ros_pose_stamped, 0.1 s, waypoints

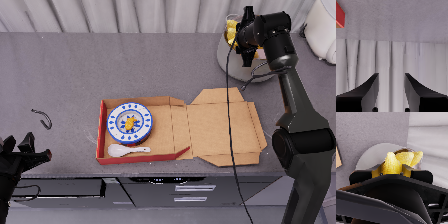R 554 -244 206, 65 0 -76, 76 1 65, 37. L 232 339 203, 91 16 -39, -17 98 0, 37. Camera -8 -2 711, 52 -2 -85, -3 -100 0
right_pose: {position: {x: 0.5543, y: -0.2436, z: 0.2064}, orientation: {x: 0.661, y: 0.666, z: 0.243, w: 0.247}}
right_gripper: {position: 0.0365}
left_pose: {position: {x: 0.2316, y: 0.3391, z: 0.2035}, orientation: {x: -0.074, y: 0.830, z: 0.047, w: 0.551}}
left_gripper: {position: 0.0368}

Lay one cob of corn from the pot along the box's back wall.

right_pose: {position: {x: 0.5604, y: -0.2571, z: 0.2320}, orientation: {x: 0.638, y: 0.662, z: 0.234, w: 0.315}}
right_gripper: {position: 0.0000}
left_pose: {position: {x: 0.2309, y: 0.3392, z: 0.2040}, orientation: {x: -0.076, y: 0.832, z: 0.049, w: 0.547}}
left_gripper: {position: 0.0365}
